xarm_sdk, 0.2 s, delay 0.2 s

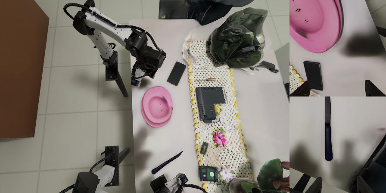R 271 -376 145, 16 9 -98, 47 -88 0, 50. L 226 163 163, 14 -16 -98, -85 49 -20, 77. Camera 197 -149 897, 2 25 -97, 100 -6 0
right.set_servo_cartesian([270.9, -375.8, 144.7, -179.9, -10.7, 27.9])
right.set_gripper_position(454)
left.set_servo_cartesian([225.8, 162.9, 163.5, -168.3, -3.7, -121.1])
left.set_gripper_position(694)

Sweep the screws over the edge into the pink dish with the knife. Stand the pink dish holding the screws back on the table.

finish()
